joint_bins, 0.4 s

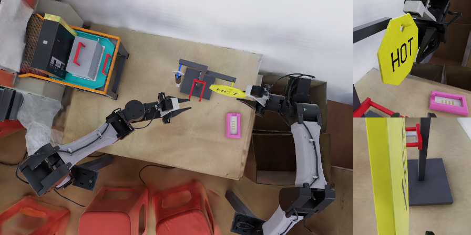R joints 11 133 119 -54 -57 -65, 477 -160 159, 3 87 -50, 100 -4 -1, 22. L joints -37 108 61 41 26 2, 388 21 214, 45 -88 -11, -89 -46 0, 23. Camera 290 26 1010, 6 2 -100, 28 -96 0

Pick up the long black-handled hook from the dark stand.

122 120 121 130 128 130 60 128 128 128 128 128 128 66
